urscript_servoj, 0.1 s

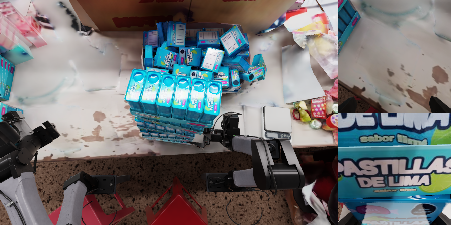R joints 1 94 18 16 -73 -59, 216 -140 51, 14 96 -25, 99 -14 0, 81. L joints 32 49 54 -56 1 0, 202 440 207, 53 33 -78, 53 -85 1, 91. Camera 61 -43 844, 31 0 -95, -2 -100 -1
servoj([0.0146, 1.6396, 0.3202, 0.2795, -1.2654, -1.0288]) # right
rq_move(30) # right
servoj([0.5555, 0.8528, 0.9408, -0.9700, 0.0120, -0.0044]) # left
rq_move(2) # left

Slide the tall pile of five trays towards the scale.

servoj([-0.0540, 1.6295, 0.4110, -0.0879, -1.3088, -1.3133]) # right
rq_move(77) # right
rq_move(0) # left
